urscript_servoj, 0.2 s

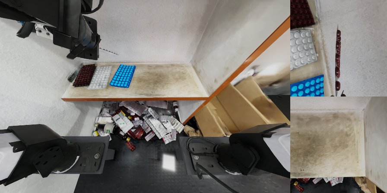R joints 16 79 100 -84 9 14, 281 -175 690, 49 -1 -87, 0 -100 1, 43. L joints -26 65 41 -18 -42 -98, 324 199 557, 79 37 -49, 57 -16 80, 4. Camera 1 1 688, 58 1 -81, 0 -100 -1
servoj([0.2747, 1.3709, 1.7540, -1.4640, 0.1526, 0.2403]) # right
rq_move(136) # right
servoj([-0.4503, 1.1412, 0.7181, -0.3153, -0.7291, -1.7124]) # left
rq_move(244) # left

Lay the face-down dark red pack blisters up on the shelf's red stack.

rq_move(138) # right
servoj([-0.4301, 1.2587, 0.4994, 0.0444, -1.0713, -1.9869]) # left
rq_move(255) # left
